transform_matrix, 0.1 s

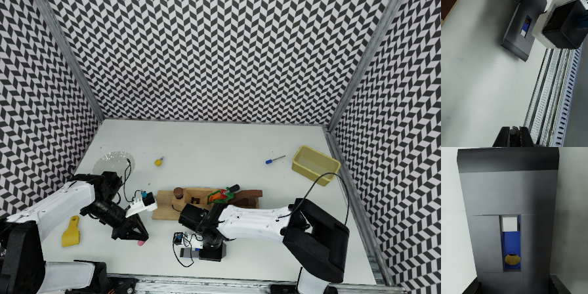R 125 -15 23, 1 10 -99, 100 -2 1, 52. L 135 187 93, -23 -65 -72, -76 -34 55, 10. Camera -110 -51 817, 65 2 -76, 4 -100 1
right matrix: 0.023 1.000 0.008 0.125 0.995 -0.024 0.101 -0.015 0.101 0.006 -0.995 0.023; gripper: 0.052
left matrix: 0.606 -0.760 -0.234 0.135 -0.677 -0.338 -0.654 0.187 0.418 0.554 -0.720 0.093; gripper: 0.010

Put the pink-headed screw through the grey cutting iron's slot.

right matrix: 0.018 1.000 -0.009 0.118 0.995 -0.017 0.101 -0.018 0.101 -0.011 -0.995 0.023; gripper: 0.012
left matrix: 0.606 -0.760 -0.234 0.135 -0.677 -0.338 -0.654 0.187 0.418 0.555 -0.720 0.094; gripper: 0.000
